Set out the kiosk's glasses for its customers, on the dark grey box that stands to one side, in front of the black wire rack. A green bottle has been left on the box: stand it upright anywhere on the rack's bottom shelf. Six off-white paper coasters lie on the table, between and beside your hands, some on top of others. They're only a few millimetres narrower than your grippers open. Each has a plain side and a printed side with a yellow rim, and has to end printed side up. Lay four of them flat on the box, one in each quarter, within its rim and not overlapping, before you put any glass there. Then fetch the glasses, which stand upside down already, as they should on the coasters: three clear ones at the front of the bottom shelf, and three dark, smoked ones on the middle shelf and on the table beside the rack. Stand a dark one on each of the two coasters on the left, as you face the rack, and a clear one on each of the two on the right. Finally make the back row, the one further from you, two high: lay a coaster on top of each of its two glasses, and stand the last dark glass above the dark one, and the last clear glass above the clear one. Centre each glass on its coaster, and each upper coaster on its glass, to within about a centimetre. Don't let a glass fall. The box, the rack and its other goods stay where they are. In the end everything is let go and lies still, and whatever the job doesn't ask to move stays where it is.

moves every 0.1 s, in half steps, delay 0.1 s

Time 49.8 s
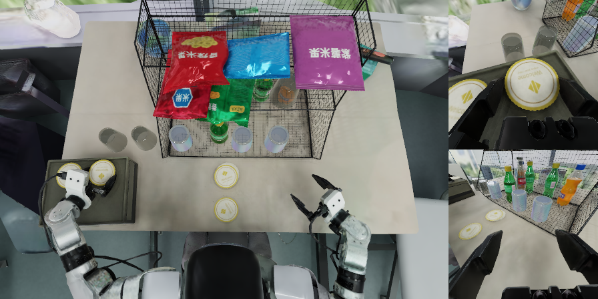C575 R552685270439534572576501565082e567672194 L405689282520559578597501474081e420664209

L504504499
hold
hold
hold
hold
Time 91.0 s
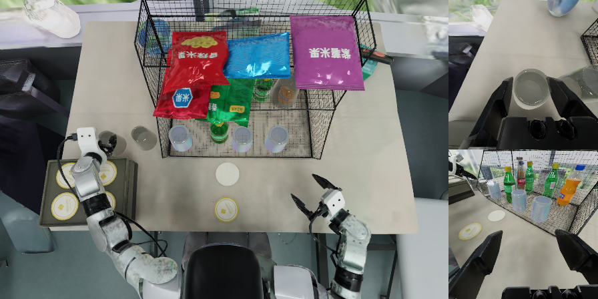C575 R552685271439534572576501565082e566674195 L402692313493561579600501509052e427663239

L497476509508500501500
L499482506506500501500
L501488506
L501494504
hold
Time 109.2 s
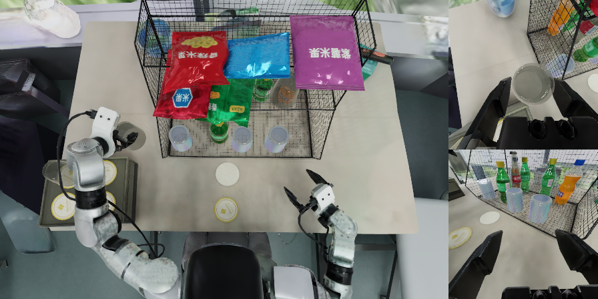C575 R549690277445534577581499558082e563678197 L427669305519577561595501469058e425647241

R488510514 L478486459500492498490
R490512514500504500500 L475486462502492500490
R489514516502506502500 L465494449502488498490
R487516521502506502500 L450492436502482500490
R490512514 L471486463504490497490
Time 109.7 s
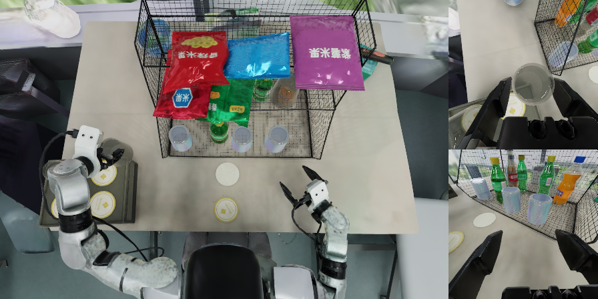C575 R547693280449533579584499555082e561680199 L418667292513578561598500478058e420646228

R489510516502502500500 L471480465506490499490e490482455
R489512518502504502500 L459484453504486499490e490482445
R488514523502504502500 L450486438502484500490
R489510516 L474476468509490496490
R489510516502502502500 L468466467512490500490
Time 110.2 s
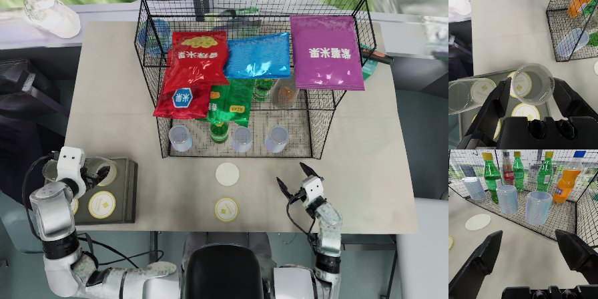C575 R546696284451533581585499552082e560682201 L411667282509579561599499487058e418645219

R489512518502504502500 L455474453508484501490
R488514523504506501500 L440484436502480502490
R489508516 L456478461507486503490
R489508518502502502500 L456478459505486503490
R490508522502502502500 L452484450502484502490
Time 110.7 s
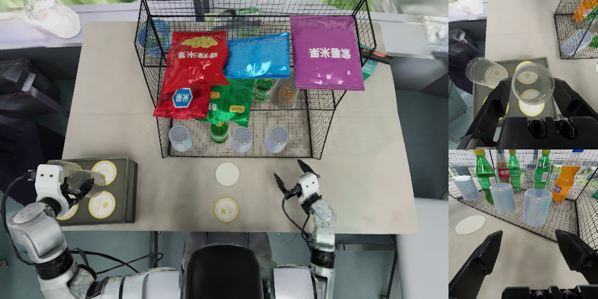C575 R545699287454532583587499549082e558684204 L403663272504577564600499495058e417646211

R490510526503504504500 L439490434500480502490
R491508516 L455488455505484503490
R493506518504502501500 L448496459503482504490
R494504523504502501500 L439506456501480504490
R495504527505502503500 L430516450496476503490
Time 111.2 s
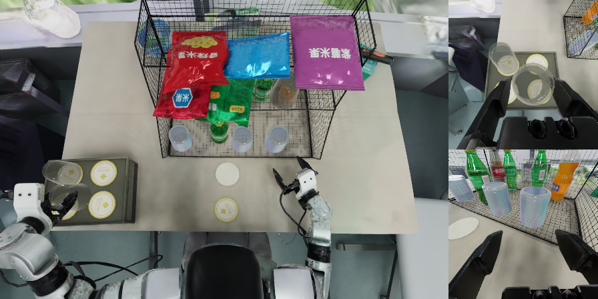C575 R545701291457530585589499545082e557686207 L393662262496576565600500507058e417647206

R493502519 L449512463498482502490e502494479
R493500516503500504500 L456520480496484503490e502494489
R493498516 L464526494498486500490
R493498518504500501500 L465528498498486498490
R492498514 L469530495496488499490
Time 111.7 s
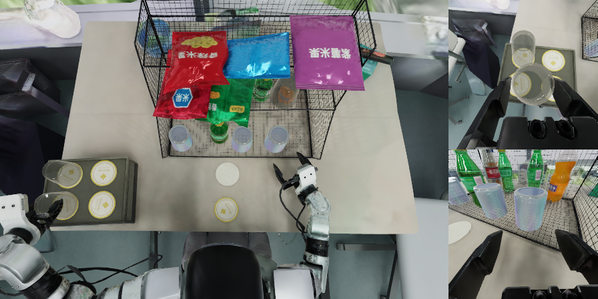C575 R546702295458529586590501543082e556687210 L384665259489575565598500517058e418648204

R492496512502500502500 L472526493494488501490
R490496512 L479522496496492501490
R490496512 L481522493494492501490
R490498510502498502500 L482520493496492501490
R489496508 L482520493494492501490
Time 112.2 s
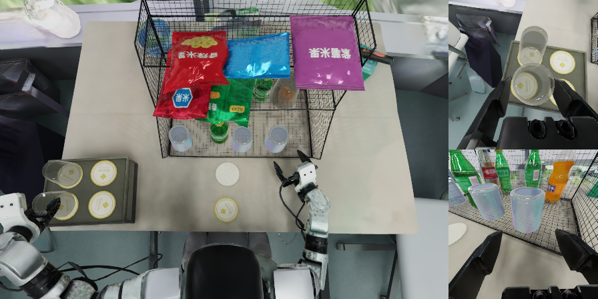C575 R546703296459529587591501542082e556687211 L380669259485576564597500523058e417649206

R492496510504500501500 L482518493496494501490
R489494508 L486516492494494501490
R489494506 L491510494
R489492506 L494508491
R489492504 L494506491
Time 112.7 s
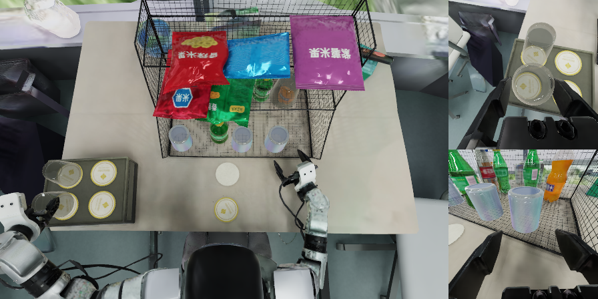C575 R546703297460528587591501541082e555687212 L379671260484576563597500525058e417649206

R491494504 L495506493
R494496503 L494506491
R494496503 L497504492
L497502496
hold
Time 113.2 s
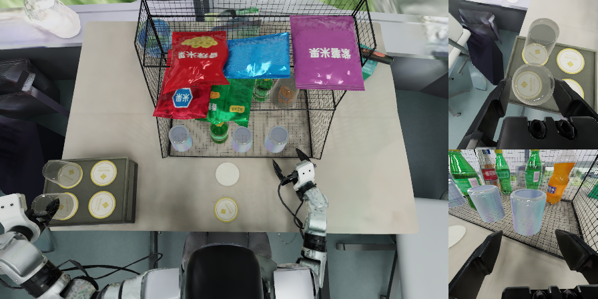C575 R545702297459527587591501542082e555687214 L378672259483577562597500526058e417649206

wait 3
R490506526 L500512500
R481510554 L500526502
R476520569 L503528504
R475528563 L503524504
R485526539 L502514502
